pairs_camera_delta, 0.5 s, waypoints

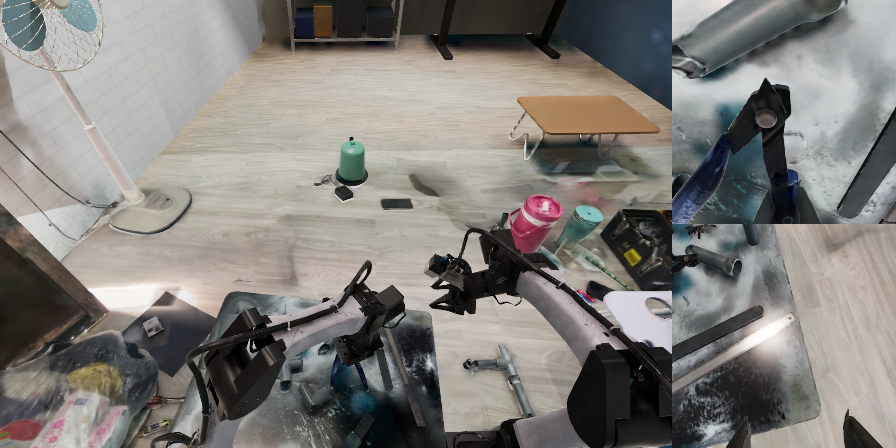R 245 176 784, -63 35 69, 32 -70 64, 49. L 47 326 777, -2 70 71, 92 -26 29, 10. Camera 848, 0 -68 -73

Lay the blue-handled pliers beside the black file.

R: position x=+0 y=+0 z=+0 rotation rx=+0.0 ry=+0.0 rz=-0.1 grip=+1 | L: position x=+23 y=+12 z=+20 rotation rx=+1.2 ry=+0.5 rz=-1.6 grip=-10
